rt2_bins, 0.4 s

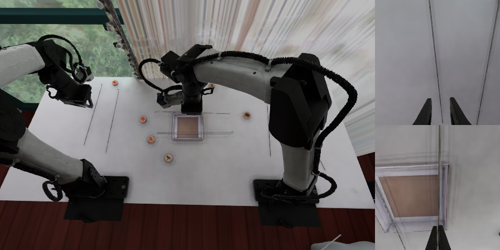R 265 0 59, 0 0 -100, 100 -2 0, 2. L 286 397 58, 1 -1 -100, -8 -100 1, 23. Camera -38 2 614, 41 2 -91, 2 -100 -1

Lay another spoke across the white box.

0 128 135 118 128 129 132 255 127 129 114 129 130 134 189
